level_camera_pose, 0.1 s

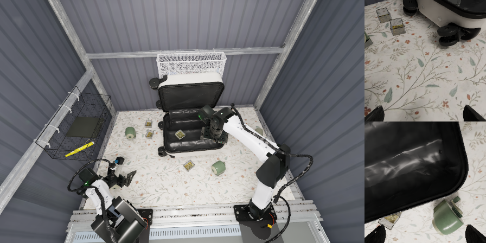R 155 680 446, 6 97 24, 97 0 -25, 86. L -298 763 323, 42 52 74, 86 2 -50, 86. Camera 873, -1 76 65, 100 2 0
R539670362506597524597500475086 L426691331542552574586502450086

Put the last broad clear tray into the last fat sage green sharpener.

R532670370501592539600501495086 L419689327533559574592498461086
